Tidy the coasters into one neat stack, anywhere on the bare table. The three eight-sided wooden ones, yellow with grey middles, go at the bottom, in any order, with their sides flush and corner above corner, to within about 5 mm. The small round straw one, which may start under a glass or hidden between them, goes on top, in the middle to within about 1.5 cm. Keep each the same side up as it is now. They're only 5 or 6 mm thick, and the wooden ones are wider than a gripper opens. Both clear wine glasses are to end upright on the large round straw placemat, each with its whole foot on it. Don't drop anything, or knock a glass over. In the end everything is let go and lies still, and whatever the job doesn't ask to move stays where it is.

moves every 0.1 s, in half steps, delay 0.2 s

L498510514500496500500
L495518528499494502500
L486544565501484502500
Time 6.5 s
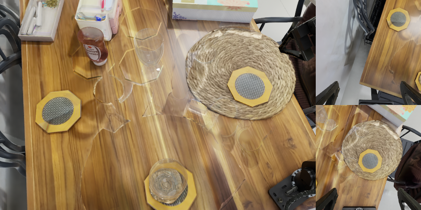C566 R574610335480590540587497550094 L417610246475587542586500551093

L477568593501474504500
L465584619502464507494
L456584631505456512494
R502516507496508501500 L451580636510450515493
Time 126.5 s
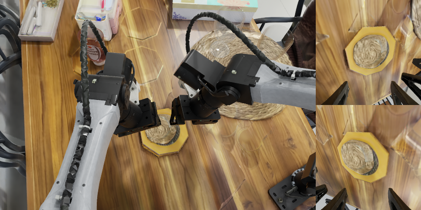C566 R515660306466594492593535514065 L493660303538592508591461513065

hold
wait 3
R499502502502492501500 L492496485503500503500
R501504504506482500500 L481494470506502508500
R501506511513460499500 L455480436514502518509
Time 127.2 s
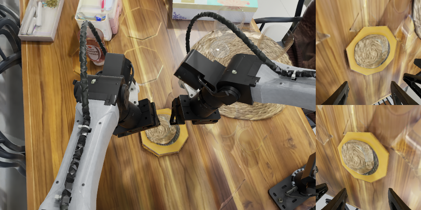C566 R515660306465594492592535514065 L492660303538592508591462513065

R500506515519440499500 L435462420528504526509
R501508521521422498495 L417452403536506535512
R499514525524412496495 L407448402541508540508
R502520521524406494495 L405456408540510542512
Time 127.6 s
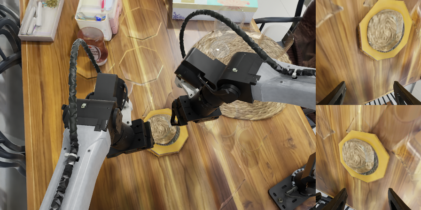C566 R515660307466594493588535532064 L485658287530595509594469512075

R507522519522404494500 L405466408536510543508
R505520518522402496495 L415474423528508541508
R505520518521400498500 L426478436525508536505
R505520518519398499500 L446486462517508529504
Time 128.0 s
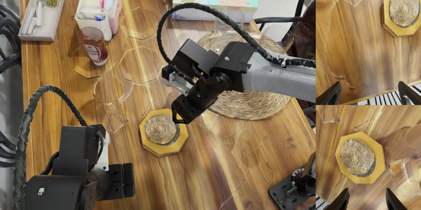C566 R516660312470595492567527569057 L472650267514596526599484505088

R508520517517398498500 L459494476511506522500
R507520519516398500495 L476500496506504514500
R506522516515398500495 L484504504502502509500
R509522513513398499495 L491504510502502507500
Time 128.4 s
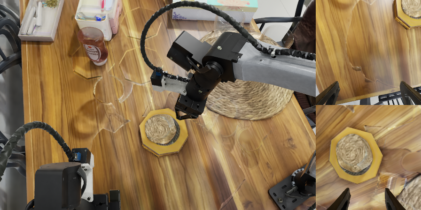C566 R515661317474596490528517594054 L464647259504594535600496501092

R507524512510398501500 L492502512
R511526513510398501500 L493502511
R511526513508398500500 L495502511
R511530511506398502495 L495502511
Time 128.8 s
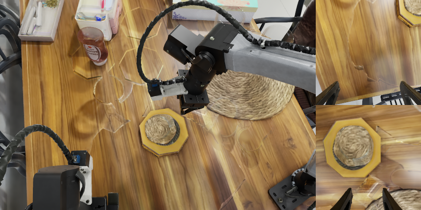C566 R515662322477597488482508598048 L463647258502594535600498500092

R511532511506398502495 L497502510
R512544508504406501495 L498504506
R514554504500414500500 L499504504
R512564495496440499500 L501504502
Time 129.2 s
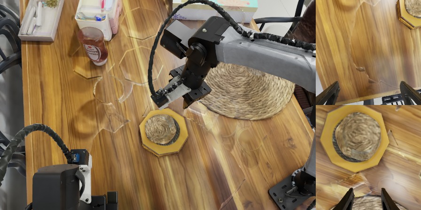C566 R514664326480597486439499580043 L462647259501593537600499500092

R509568490495462496500
R506562487495480496500
R504558486493488496500
R501552488493494496500
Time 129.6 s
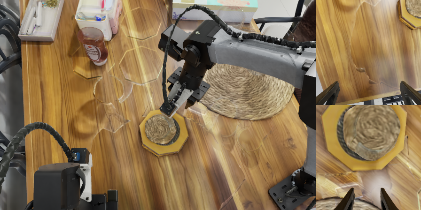C566 R514670327483597483420497560041 L462648259500593536600500500092

R503548488493496496500
R506542487491496494500
R506538487491496494500
R506534487491496494500
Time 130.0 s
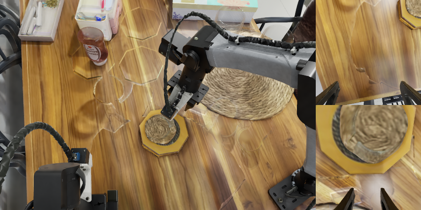C566 R514673327483597483419496558041 L462648259500593536600500500092

R506530487491496494500
R508530486489496493500
R509530484489496493500
R509530484489496493500
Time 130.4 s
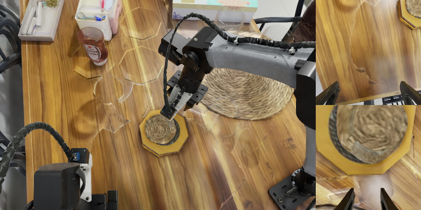C566 R513674327482597484419495558041 L462648259500593536600500500092

R508526486491498494500
R506514487493498496500
R503504490
R502500492
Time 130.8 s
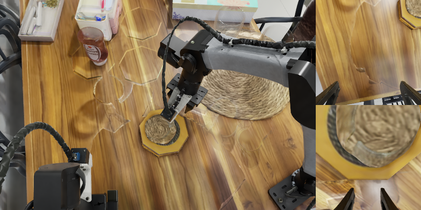C566 R514678327485597481418499558041 L462648259500593536600500500092

R502498492
R502498494
R501500496
hold
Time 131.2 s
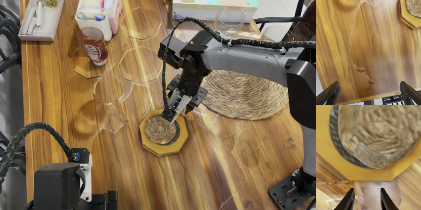C566 R514678326485597480418499557041 L462648259500593536600500500092

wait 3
R496500499
R494500498
R490500497
R488500499
